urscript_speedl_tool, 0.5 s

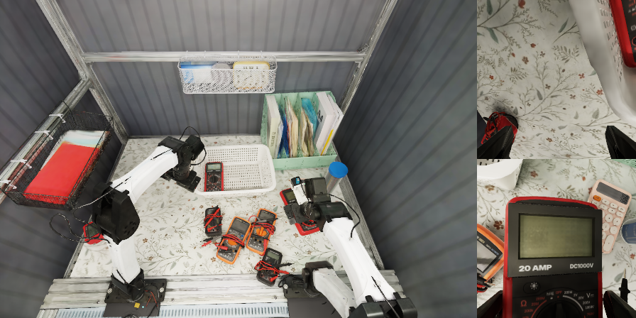R 231 745 363, -3 87 49, 95 -13 29, 87. L -236 727 464, -27 95 13, 89 30 -34, 87. Camera 873, 0 78 63, 100 0 0

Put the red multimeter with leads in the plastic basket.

speedl(in_tool([0.119, -0.072, 0.020, 0.00, 0.05, 0.01]), a=5) # right
rq_move(119) # right
speedl(in_tool([-0.079, -0.069, 0.027, 0.01, -0.11, 0.20]), a=5) # left
rq_move(0) # left
